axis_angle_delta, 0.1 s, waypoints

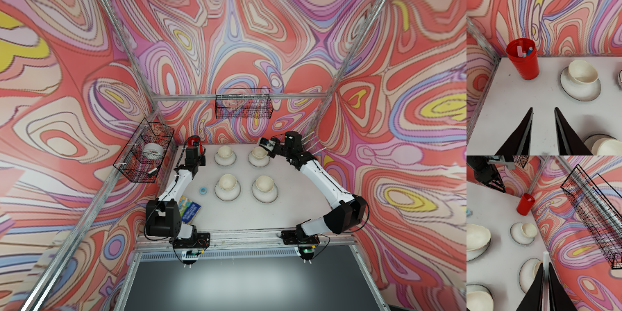R 407 -97 339, 67 66 -35, 70 -39 60, 7. L 438 282 205, 81 1 -58, 1 -100 -1, 30. Camera -125 76 882, 64 -2 -76, -3 -100 0

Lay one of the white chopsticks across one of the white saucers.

right position: -5.1 10.4 -5.1; rotation: -0.59 0.81 0.07 22.8; gripper: 0.0
left position: 0.7 -0.9 4.6; rotation: 0.28 -0.84 0.47 1.0; gripper: 3.0
